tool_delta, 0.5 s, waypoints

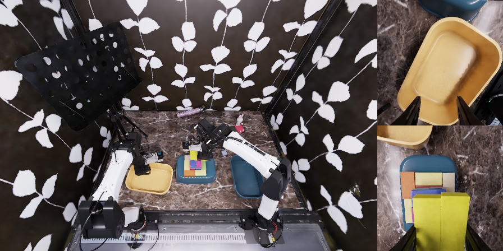R 67 716 380, -31 95 10, 1 -10 99, 58. L -203 764 319, 19 98 8, 34 1 -94, 50. Camera 899, 1 78 62, 100 -2 0

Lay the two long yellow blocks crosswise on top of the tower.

R502490514506495500491 L500500500499500500499
